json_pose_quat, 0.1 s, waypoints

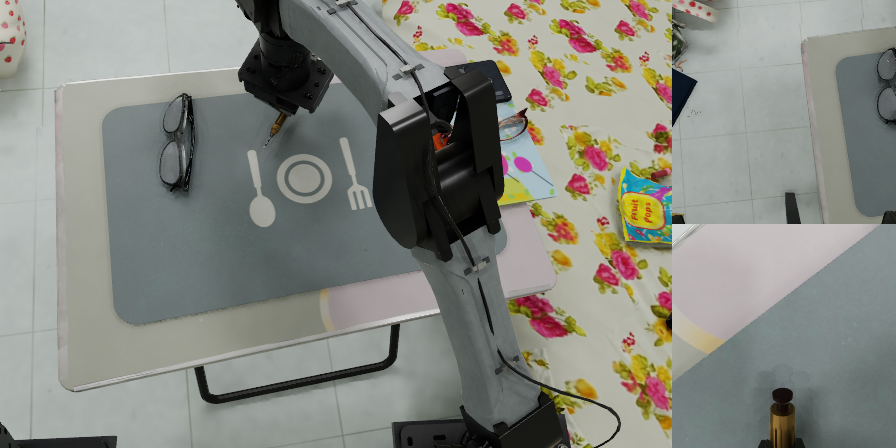R 445 -40 34, 9 -6 -99, -46 -89 1, 10. L 277 307 305, 48 -1 -88, 3 -100 3, 92. Camera -9 0 714, 38 -13 -92, -5 -99 12
{"right": {"position": [0.445, -0.040, 0.034], "rotation": [0.019, 0.970, -0.238, 0.052], "gripper": 0.010}, "left": {"position": [0.277, 0.307, 0.305], "rotation": [0.009, 0.968, 0.016, 0.249], "gripper": 0.092}}

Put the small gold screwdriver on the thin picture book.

{"right": {"position": [0.445, -0.108, 0.084], "rotation": [0.001, 0.943, -0.329, 0.051], "gripper": 0.000}, "left": {"rotation": [0.009, 0.968, 0.015, 0.249]}}
